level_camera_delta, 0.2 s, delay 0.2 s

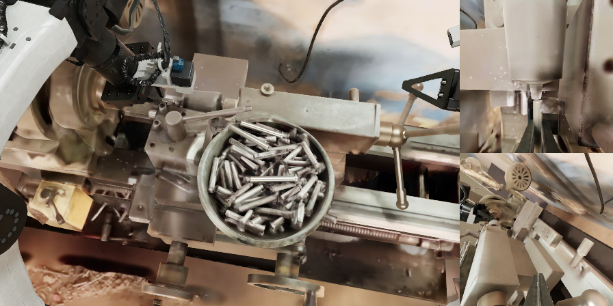R 315 557 365, -88 31 35, 45 76 46, 0. L -131 553 339, 38 92 1, -19 9 -98, 8. Camera 713, -1 92 39, 100 1 0

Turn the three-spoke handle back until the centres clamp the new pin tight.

R501562494482497487500 L500500500500500500493
